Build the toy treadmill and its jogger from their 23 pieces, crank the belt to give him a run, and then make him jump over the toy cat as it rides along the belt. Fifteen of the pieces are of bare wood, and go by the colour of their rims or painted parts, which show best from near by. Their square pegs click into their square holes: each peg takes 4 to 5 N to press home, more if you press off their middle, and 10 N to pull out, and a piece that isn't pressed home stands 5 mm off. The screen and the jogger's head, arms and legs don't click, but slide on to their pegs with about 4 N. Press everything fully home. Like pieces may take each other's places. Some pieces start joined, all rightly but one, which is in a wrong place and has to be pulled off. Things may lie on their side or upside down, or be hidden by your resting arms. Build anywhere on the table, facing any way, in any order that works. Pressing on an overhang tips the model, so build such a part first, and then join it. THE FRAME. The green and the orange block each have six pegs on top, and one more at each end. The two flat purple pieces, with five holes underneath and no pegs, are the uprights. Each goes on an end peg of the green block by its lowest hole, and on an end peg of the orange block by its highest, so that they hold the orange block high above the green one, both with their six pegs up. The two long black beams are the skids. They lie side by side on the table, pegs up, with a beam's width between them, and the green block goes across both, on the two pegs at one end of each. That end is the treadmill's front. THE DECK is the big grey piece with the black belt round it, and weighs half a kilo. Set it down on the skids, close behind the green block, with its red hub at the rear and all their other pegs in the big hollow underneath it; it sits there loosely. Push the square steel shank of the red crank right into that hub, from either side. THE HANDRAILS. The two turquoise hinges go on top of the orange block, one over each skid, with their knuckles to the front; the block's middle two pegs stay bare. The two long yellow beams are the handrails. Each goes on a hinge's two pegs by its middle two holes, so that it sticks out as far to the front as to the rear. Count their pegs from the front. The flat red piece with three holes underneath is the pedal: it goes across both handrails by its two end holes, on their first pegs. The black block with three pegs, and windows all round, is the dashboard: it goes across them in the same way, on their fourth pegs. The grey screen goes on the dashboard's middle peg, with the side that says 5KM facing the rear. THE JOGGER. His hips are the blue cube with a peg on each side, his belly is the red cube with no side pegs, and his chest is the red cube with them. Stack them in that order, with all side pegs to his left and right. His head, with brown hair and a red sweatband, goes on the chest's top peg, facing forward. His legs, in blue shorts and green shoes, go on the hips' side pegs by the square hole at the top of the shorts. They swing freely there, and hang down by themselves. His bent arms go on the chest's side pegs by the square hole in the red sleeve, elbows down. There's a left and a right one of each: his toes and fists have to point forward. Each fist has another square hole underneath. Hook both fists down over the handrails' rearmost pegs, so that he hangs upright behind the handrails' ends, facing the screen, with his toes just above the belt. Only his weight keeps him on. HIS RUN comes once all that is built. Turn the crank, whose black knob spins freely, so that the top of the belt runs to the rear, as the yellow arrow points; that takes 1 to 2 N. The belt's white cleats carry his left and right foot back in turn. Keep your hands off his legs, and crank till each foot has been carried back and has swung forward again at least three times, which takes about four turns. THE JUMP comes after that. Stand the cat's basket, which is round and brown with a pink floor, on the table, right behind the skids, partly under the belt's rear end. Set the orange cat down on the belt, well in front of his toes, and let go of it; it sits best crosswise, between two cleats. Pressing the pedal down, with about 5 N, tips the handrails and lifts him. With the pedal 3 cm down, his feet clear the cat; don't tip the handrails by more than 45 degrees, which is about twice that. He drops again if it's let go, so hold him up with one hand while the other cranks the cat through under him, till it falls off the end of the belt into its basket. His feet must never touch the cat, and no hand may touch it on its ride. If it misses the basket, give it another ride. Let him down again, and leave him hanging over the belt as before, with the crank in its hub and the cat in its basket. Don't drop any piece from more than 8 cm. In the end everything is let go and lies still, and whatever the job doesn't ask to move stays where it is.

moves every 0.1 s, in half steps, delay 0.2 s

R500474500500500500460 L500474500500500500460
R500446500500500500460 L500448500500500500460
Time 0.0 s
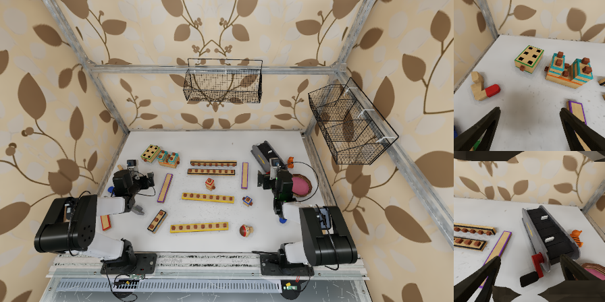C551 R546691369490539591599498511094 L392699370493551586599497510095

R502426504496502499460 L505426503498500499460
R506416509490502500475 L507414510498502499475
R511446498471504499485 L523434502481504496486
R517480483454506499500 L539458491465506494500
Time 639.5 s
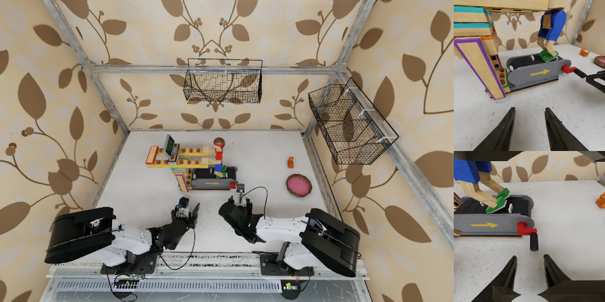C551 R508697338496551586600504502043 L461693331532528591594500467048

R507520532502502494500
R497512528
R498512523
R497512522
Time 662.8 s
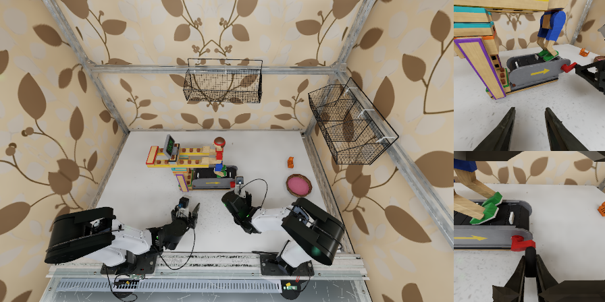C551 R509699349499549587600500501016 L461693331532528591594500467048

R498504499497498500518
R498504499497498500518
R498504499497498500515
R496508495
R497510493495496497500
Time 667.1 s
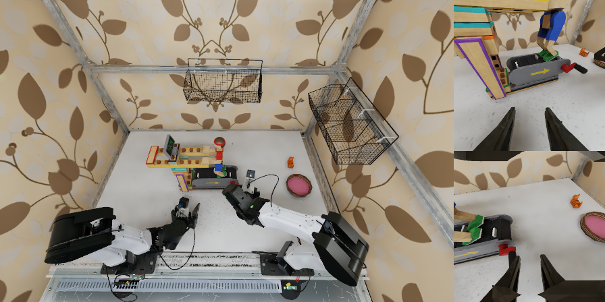C551 R524687349522560577595505469032 L461693331532528591594500467048

R630520511472576519500
R627518504475578521500
R625518491477578523500
R626518479478580521500
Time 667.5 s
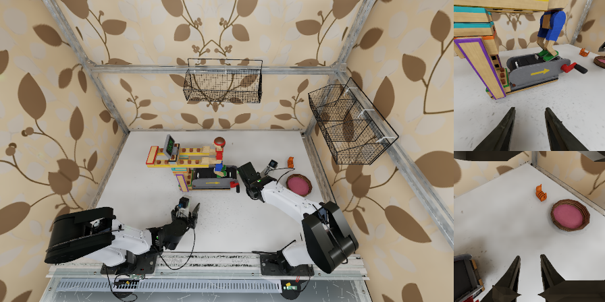C551 R546689355544572554573507432032 L461693331532528591594500467048

R619520467479580522500
R615520459480580520500
R600528453482574519500
R585536453484566516500
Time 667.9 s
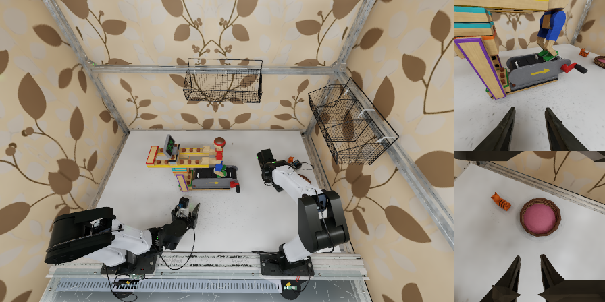C551 R567692354553581526536506407032 L461693331532528591594500467048

R572564458488548514500
R566586466490536510500
R542566479494520505500
R517540490498510503500
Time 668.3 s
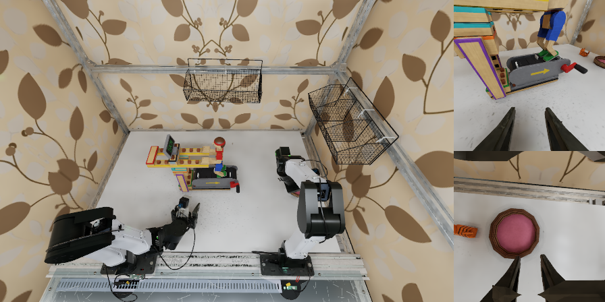C551 R581700348551586504506501400032 L461693331532528591594500467048

R502510501
hold
R499500494
R500500493
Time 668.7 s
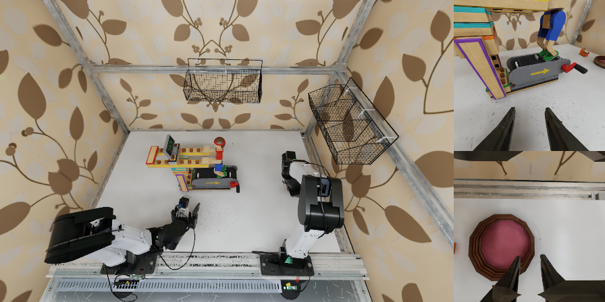C551 R584705347550587501501501400032 L461693331532528591594500467048

R499500492
R499500492
R500500493
R500500493
R499500492
R500500493
R500500493
R500500493
R500500493
R500500493
R500500493
R500500493
R499500494
R499498494
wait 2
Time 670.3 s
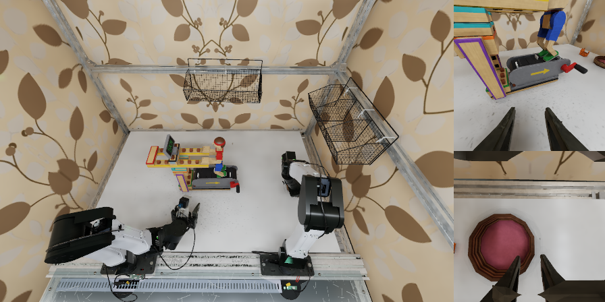C551 R584706347550587501501501400032 L461693331532528591594500467048

hold
hold
hold
hold
hold
